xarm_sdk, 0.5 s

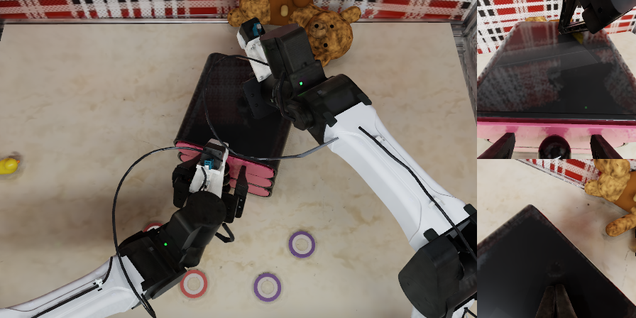R 476 -33 197, 59 33 -74, 49 -87 0, 0. L 329 32 159, 87 -28 -40, -31 -95 -1, 70. Camera 52 12 885, 37 -2 -93, -2 -100 1
right.set_servo_cartesian([475.5, -32.6, 196.7, 180.0, -42.5, 29.5])
right.set_gripper_position(0)
left.set_servo_cartesian([329.0, 31.9, 159.4, -178.5, -66.6, -19.6])
left.set_gripper_position(691)

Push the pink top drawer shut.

right.set_servo_cartesian([471.9, -35.2, 182.1, 180.0, -39.6, 29.3])
left.set_servo_cartesian([332.9, 27.8, 156.8, -178.8, -67.0, -19.5])
left.set_gripper_position(700)
